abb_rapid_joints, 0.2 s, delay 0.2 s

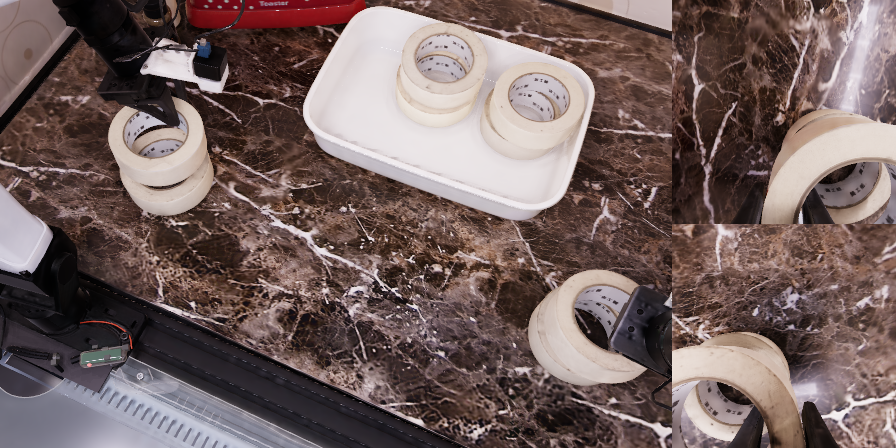R joints 2 54 37 -49 2 2, 211 -325 92, 38 -7 -92, -12 -99 2, 25. L joints 7 91 63 -62 19 88, 274 290 86, 5 -31 -95, -98 -18 1, 24. Camera -86 -96 717, 41 18 -89, 40 -92 0
T_ROB_R: MoveAbsJ [1.6,54.5,36.6,-49.2,2.3,2.4], vmax, fine, tool0;
T_ROB_R: g_MoveTo 24.7;
T_ROB_L: MoveAbsJ [7.4,90.5,62.6,-61.6,18.6,88.0], vmax, fine, tool0;
T_ROB_L: g_MoveTo 23.5;

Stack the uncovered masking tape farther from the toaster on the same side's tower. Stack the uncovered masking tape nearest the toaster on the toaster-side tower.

T_ROB_R: MoveAbsJ [0.5,52.5,34.8,-46.9,-0.4,0.3], vmax, fine, tool0;
T_ROB_R: g_MoveTo 0.0;
T_ROB_L: MoveAbsJ [8.1,88.5,61.0,-62.3,20.2,89.1], vmax, fine, tool0;
T_ROB_L: g_MoveTo 0.0;
